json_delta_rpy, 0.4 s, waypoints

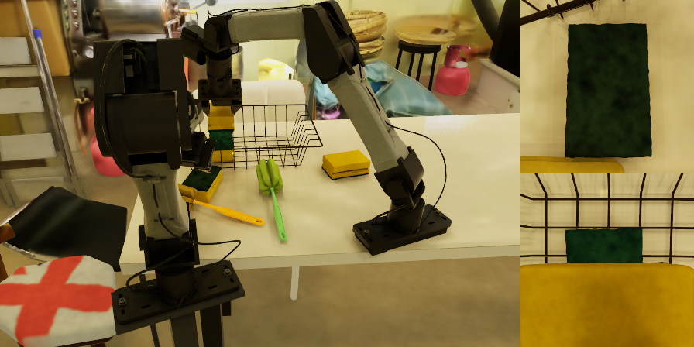R 437 13 126, 37 -9 -92, -28 -96 -1, 54. L 258 140 104, 43 -31 -85, -59 -81 0, 86. Camera -505 286 557, 79 -32 -53, -37 -93 0

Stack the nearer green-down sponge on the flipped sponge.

{"right": {"position": {"x": -0.2, "y": 2.4, "z": -5.5}, "rotation": {"roll": -1.8, "pitch": -1.2, "yaw": -0.5}, "grip": 0.45}, "left": {"position": {"x": 0.0, "y": -0.1, "z": 0.0}, "grip": 0.95}}
